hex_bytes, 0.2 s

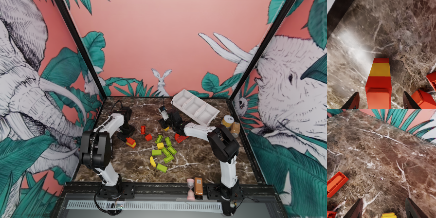R -1 779 547, -52 55 65, 78 -1 63, 56. L -224 810 406, -3 100 -4, 50 5 86, 56. Camera 894, 1 77 63, 100 -1 0

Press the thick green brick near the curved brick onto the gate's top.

7ED80080C7FF7F480266B8028016F97FD803810621
